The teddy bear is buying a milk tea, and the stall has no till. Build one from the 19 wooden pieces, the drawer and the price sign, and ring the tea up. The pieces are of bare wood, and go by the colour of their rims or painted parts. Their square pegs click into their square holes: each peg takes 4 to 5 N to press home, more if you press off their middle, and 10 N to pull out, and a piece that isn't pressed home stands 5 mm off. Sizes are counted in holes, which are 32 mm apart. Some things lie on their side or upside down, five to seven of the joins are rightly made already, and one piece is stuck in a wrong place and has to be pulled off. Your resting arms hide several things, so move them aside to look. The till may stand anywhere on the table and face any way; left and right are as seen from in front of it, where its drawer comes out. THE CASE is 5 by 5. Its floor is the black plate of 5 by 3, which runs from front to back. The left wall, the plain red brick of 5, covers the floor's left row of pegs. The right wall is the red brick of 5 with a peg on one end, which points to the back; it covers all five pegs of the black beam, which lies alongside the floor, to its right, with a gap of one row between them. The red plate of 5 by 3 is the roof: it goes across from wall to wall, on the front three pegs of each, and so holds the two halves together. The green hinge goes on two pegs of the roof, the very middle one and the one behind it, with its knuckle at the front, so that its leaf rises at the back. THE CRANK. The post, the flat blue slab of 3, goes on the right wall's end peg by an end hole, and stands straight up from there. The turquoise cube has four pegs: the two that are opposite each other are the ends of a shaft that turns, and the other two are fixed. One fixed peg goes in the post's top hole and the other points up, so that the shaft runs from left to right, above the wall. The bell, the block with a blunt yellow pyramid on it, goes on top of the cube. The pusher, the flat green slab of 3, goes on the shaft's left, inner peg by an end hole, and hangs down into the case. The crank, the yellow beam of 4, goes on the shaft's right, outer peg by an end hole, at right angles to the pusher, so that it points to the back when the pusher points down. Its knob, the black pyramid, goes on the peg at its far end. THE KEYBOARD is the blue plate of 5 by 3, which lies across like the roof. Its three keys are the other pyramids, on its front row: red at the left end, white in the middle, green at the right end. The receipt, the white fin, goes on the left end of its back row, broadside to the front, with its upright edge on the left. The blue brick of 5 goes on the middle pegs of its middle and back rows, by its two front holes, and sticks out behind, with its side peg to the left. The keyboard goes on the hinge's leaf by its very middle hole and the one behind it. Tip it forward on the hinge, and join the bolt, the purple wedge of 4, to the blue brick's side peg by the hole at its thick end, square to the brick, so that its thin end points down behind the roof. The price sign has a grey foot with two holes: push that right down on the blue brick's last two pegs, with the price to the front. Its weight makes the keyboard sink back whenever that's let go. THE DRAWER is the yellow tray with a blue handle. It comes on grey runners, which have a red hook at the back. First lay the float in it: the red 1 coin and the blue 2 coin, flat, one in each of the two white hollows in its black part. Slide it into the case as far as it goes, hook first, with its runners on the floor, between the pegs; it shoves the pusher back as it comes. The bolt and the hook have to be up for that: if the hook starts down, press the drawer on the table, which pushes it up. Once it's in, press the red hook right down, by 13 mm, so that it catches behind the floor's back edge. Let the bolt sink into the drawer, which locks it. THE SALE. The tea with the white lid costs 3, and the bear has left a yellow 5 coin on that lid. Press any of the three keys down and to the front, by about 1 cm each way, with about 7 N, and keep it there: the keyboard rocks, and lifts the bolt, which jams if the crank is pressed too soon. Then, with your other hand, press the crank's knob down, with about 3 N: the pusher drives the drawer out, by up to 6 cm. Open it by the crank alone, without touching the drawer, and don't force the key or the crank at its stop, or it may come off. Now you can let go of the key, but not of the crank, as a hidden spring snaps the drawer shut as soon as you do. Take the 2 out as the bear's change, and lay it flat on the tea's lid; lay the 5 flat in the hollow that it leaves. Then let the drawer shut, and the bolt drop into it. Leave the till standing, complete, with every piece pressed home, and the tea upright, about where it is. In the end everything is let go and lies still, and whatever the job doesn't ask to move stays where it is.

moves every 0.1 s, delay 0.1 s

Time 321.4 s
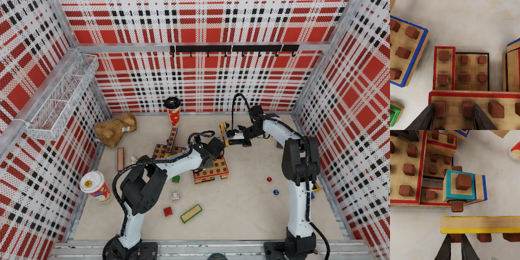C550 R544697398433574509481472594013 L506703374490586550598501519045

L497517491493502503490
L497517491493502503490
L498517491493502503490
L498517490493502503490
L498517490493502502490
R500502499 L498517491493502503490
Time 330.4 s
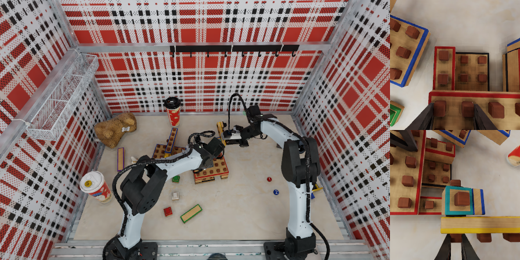C550 R541696397433573510482471594013 L506703374490586550598501520045

R506503501 L493507497497500503490
R506503501 L492507497497500503490
R506503501 L492507496496500504490
R506503501 L492507496496500504490
R505503501 L492507496496500503490
R505503501 L492506497497500503490
R504503501 L492506497497500503490
R504503501 L492507497497500503490
R504503501 L492507496496499503490
R504503501 L491507496496499504490
R504503501 L491507496496499504490
R504503501 L492507497497499503490
R504503501 L492506497497499503490
R504503501 L492507497497499503490
R503502501 L496503498498500502514
R502501500500500499490 L500500500500500500512
R501500500 L501491495500500500510
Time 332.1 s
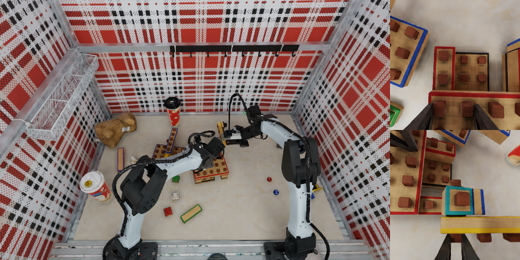C550 R541696397433573510482471594013 L506703374490586550598500519052

R498500500500499501490 L503483489
R496500500 L503472480497503502500
R496500500 L505461472495506504500
R496500500 L505461477496506502500
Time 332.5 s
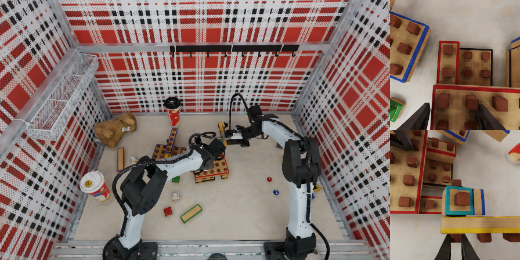C550 R542696397433574510482472594013 L506702371488587549598503519056

R495500500 L505462478494510503500
R495500500 L502468476491513505500
R494500500 L502473472487517508500
R495500500 L502475470485520509500
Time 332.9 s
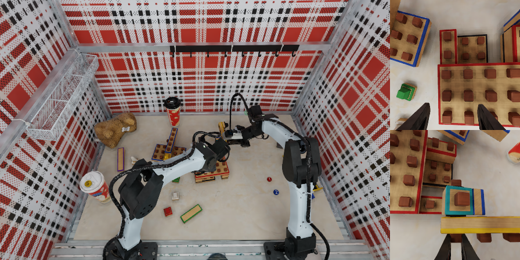C550 R543696397433574510483472594013 L508695364487590542599510508056

R495500500 L502477468484522509500
R495500500 L501480468483522509500
R495500500 L499485467482522509500
R495500500 L498488467481522509500
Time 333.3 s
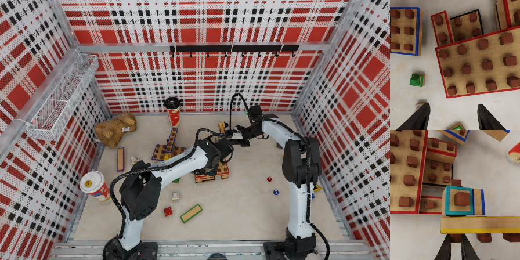C550 R543696397433574510483472594013 L509690356487594532597518487056

R495500500 L498494466480522509500
R495500500 L498498466480523509500
R496500500 L498503465479523508500
R496500500 L497504465479523508500
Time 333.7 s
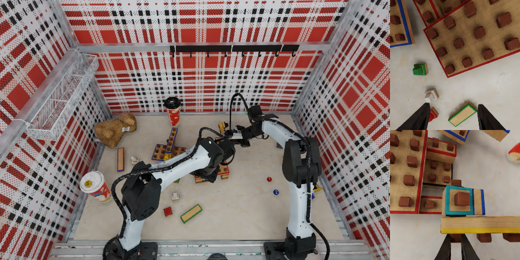C550 R543696397433574510483472594013 L508690348484597521592522468056

R496500500 L498506465479522507500
R496501500 L498508466479522506500
R496500500 L497510465478522506500
R496500500 L496513464478522505500
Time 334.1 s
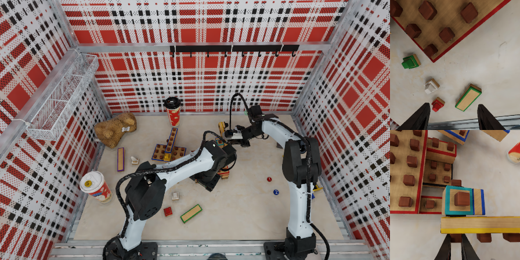C550 R543696397433574510483472594013 L508694339480598506580519444056

R496500500 L493517462477521506500
R496500500 L492519461476521506500
R496500500 L493520465478518505500
R496500500 L494518470481515503500
